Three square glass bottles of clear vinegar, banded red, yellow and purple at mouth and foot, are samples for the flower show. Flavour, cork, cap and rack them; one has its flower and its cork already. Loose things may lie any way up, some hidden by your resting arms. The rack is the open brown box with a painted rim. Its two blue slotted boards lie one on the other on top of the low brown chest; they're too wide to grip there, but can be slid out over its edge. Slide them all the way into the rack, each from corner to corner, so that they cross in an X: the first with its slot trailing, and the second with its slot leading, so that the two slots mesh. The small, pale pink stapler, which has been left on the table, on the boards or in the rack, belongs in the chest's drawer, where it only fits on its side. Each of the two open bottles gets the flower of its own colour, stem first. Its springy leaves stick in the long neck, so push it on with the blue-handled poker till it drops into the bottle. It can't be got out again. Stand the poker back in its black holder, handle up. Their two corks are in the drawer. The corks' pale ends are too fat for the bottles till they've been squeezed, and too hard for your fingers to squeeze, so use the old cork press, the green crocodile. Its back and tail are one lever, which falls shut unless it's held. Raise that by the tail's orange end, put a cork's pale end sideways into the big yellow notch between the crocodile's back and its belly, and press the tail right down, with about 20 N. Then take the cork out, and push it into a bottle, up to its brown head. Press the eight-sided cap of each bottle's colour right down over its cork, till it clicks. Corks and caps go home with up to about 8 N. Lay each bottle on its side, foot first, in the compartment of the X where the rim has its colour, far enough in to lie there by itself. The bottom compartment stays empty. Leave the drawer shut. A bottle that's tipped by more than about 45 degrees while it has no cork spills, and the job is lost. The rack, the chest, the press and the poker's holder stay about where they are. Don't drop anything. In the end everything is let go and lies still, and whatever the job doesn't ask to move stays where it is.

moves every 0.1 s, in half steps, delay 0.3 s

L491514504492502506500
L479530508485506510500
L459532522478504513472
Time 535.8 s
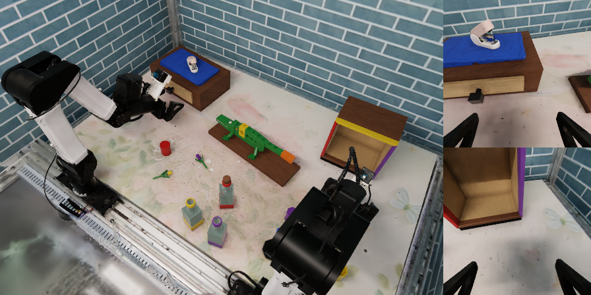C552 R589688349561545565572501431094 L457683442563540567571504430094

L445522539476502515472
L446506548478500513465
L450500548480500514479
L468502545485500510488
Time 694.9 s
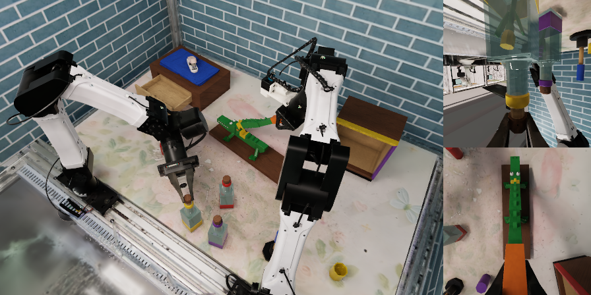C552 R539660387470591530569499572018 L477672337530535411595498531019

R560670470467498467500 L486576518523490523490
R547666469467498474500 L482584520526490526490
R535658470466498480500 L480590519527490527490
R525632480472498481500 L480588519527490527490
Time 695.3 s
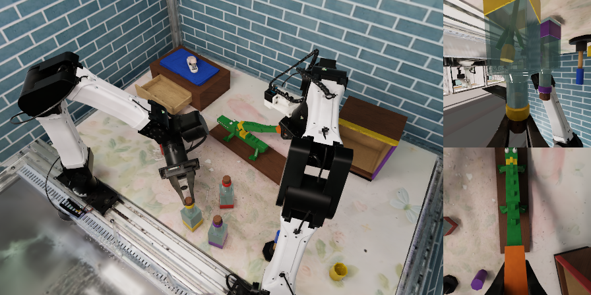C552 R543667383477594527571497571018 L477675337530535411595497531019

R523614484472498481500 L481588521528490529490
R520606486474496481522 L479588522528490529490
R521602488474498481522 L479588522528490529490
R517600486474496484514 L479588522531490530490
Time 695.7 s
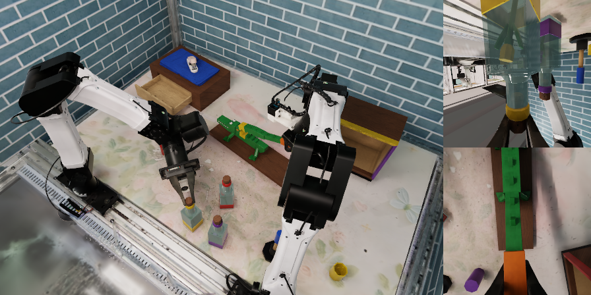C552 R546675380479595523571498570018 L477675336530533411595497531019

R514600482472496485500 L481588521531490530490
R511594485474496487500 L479588522531490530490
R509582489476498490500 L479588522531490530490
R507564490481498494500 L483570517522492524490
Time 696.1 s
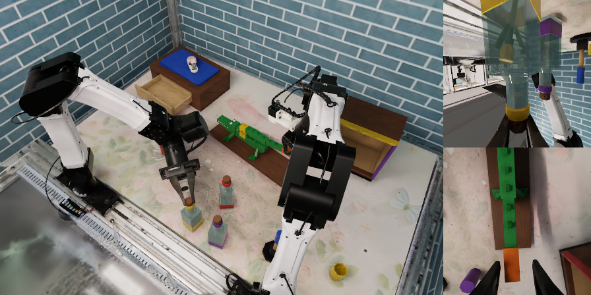C552 R548677380483596523571496570039 L477675336530533410595497531019

R509540491488500496500 L484552512516494518490
R505520494493500497500 L487530506508498511490
R503506498 L491508501502500506490
L494506502502500503490
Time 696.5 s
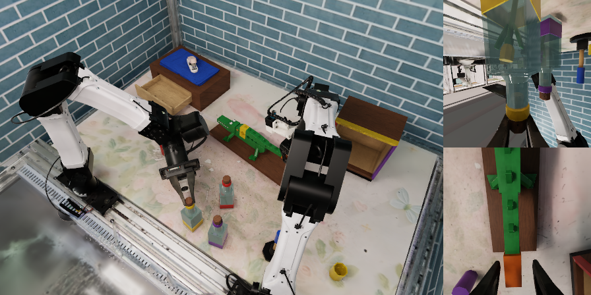C552 R549687379486598513570500572039 L477675336530533410595497531019

L497502500504500502490
L496502501
L497504502
L497504502
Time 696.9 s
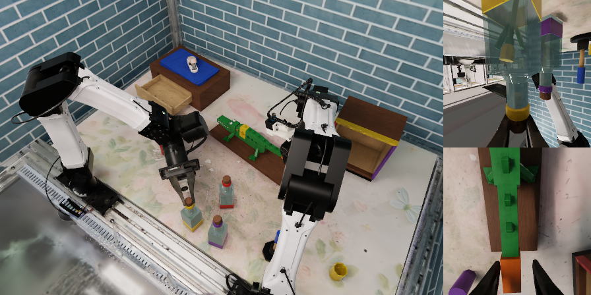C552 R549688379488598512570500572039 L477675336530533410595497531019

L497504502
L497504502
L497504502
L497502502
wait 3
